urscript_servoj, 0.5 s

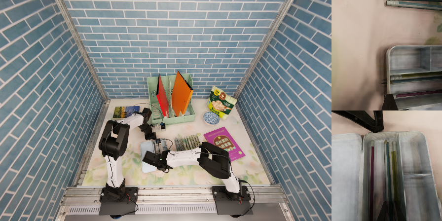R joints 73 122 77 -27 35 56, 224 88 22, 62 7 -78, 17 -99 4, 9. L joints -18 114 76 -49 25 58, 328 123 39, -9 -42 -90, -96 -20 19, 0. Camera -123 64 885, 64 -2 -77, -1 -100 1
servoj([1.2678, 2.1234, 1.3511, -0.4754, 0.6165, 0.9773]) # right
rq_move(230) # right
servoj([-0.3071, 1.9887, 1.3292, -0.8595, 0.4433, 1.0066]) # left
rq_move(255) # left

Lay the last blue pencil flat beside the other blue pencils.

servoj([1.2698, 2.1294, 1.3455, -0.4368, 0.6094, 0.9811]) # right
rq_move(220) # right
servoj([-0.3107, 1.9905, 1.3173, -0.8552, 0.4098, 1.0044]) # left
